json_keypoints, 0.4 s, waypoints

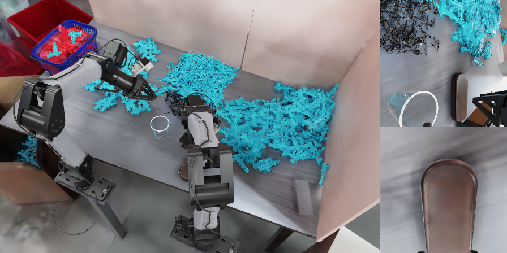R 238 -97 86, 8 0 -100, -23 -97 -2, 37. L 328 125 181, 29 -72 -64, -16 -69 71, 20. Camera -234 -290 1001, 51 24 -83, 42 -91 0
{"right": {"points": [228.6, -97.2, 205.1, 244.8, -69.4, 86.0, 231.6, -125.0, 85.0]}, "left": {"points": [293.8, 210.7, 257.3, 325.0, 111.0, 195.1, 331.4, 138.5, 166.9]}}

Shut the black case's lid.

{"right": {"points": [224.2, -107.0, 236.2, 247.1, -82.0, 117.2, 233.1, -140.5, 117.5]}, "left": {"points": [293.8, 210.7, 257.3, 325.1, 110.9, 195.2, 331.5, 138.7, 166.8]}}
